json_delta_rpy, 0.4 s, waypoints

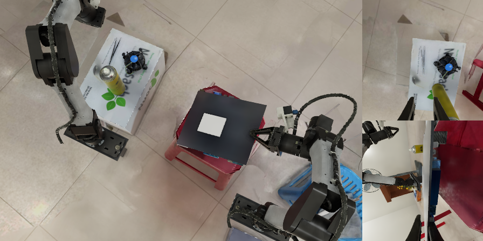R 219 -160 586, -8 91 -40, -4 -40 -91, 10. L 372 498 505, 27 2 -96, 13 -99 1, 26. Camera -23 -29 1552, 18 9 -98, 44 -90 0

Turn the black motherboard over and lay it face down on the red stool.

{"right": {"position": {"x": 15.7, "y": 2.1, "z": -15.0}, "rotation": {"roll": 10.3, "pitch": -4.5, "yaw": -1.8}, "grip": 0.00}, "left": {"position": {"x": 0.3, "y": 0.1, "z": 0.3}, "rotation": {"roll": 0.1, "pitch": 0.7, "yaw": 0.3}}}
